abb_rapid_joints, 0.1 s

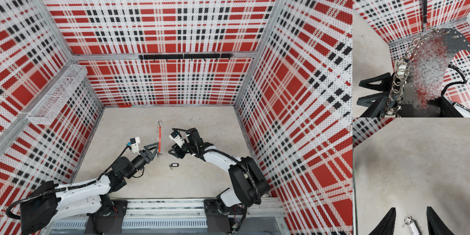R joints 29 84 44 -5 -35 -7, 274 -36 124, 22 79 -57, 83 -46 -31, 44. L joints -53 62 18 47 -8 -71, 233 34 244, 70 -71 6, -26 -18 95, 71. Camera -121 -71 894, 64 1 -77, 0 -100 -2
T_ROB_R: MoveAbsJ [29.5,83.9,44.4,-4.7,-34.9,-7.4], vmax, fine, tool0;
T_ROB_R: g_MoveTo 43.8;
T_ROB_L: MoveAbsJ [-52.9,62.1,18.5,47.4,-7.5,-71.0], vmax, fine, tool0;
T_ROB_L: g_MoveTo 71.4;

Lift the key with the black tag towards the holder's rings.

T_ROB_R: MoveAbsJ [30.5,86.9,45.7,-14.9,-33.7,-24.9], vmax, fine, tool0;
T_ROB_R: g_MoveTo 44.1;
T_ROB_L: MoveAbsJ [-53.1,62.2,18.2,48.1,-7.7,-71.1], vmax, fine, tool0;
T_ROB_L: g_MoveTo 39.7;
